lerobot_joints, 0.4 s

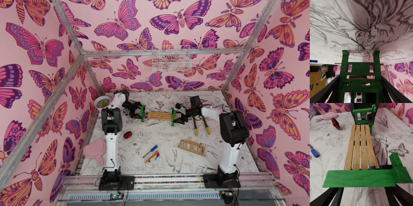R joints 14 115 75 -21 -50 -53, 403 -74 85, 12 82 -56, 99 -16 -3, 80. L joints -1 142 123 -77 45 -79, 455 176 63, -9 -71 -70, 99 -15 3, 80. Camera -125 71 887, 64 0 -77, -2 -100 -2
{"right_j1.pos": 13.7, "right_j2.pos": 115.2, "right_j3.pos": 74.9, "right_j4.pos": -21.1, "right_j5.pos": -50.2, "right_j6.pos": -53.0, "right_grip.pos": 86, "left_j1.pos": -1.0, "left_j2.pos": 142.4, "left_j3.pos": 123.5, "left_j4.pos": -77.4, "left_j5.pos": 45.4, "left_j6.pos": -79.2, "left_grip.pos": 86}

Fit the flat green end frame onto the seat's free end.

{"right_j1.pos": 13.7, "right_j2.pos": 115.2, "right_j3.pos": 74.9, "right_j4.pos": -21.1, "right_j5.pos": -50.2, "right_j6.pos": -53.0, "right_grip.pos": 42, "left_j1.pos": -1.6, "left_j2.pos": 141.5, "left_j3.pos": 122.3, "left_j4.pos": -79.4, "left_j5.pos": 46.5, "left_j6.pos": -79.1, "left_grip.pos": 42}
